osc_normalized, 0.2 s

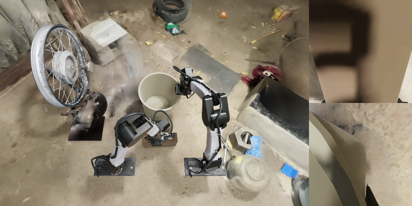R 471 -126 286, 30 23 -93, 1 -97 -24, 13. L 192 20 147, 6 -10 -99, -100 -6 -5, 61. Camera -98 26 1213, 47 1 -88, 0 -100 -1

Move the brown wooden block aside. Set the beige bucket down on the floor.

[-0.008, -0.012, -0.095, -0.017, 0.010, -0.001, 1.00, -0.017, 0.026, -0.080, 0.015, 0.009, -0.001, 0.56]
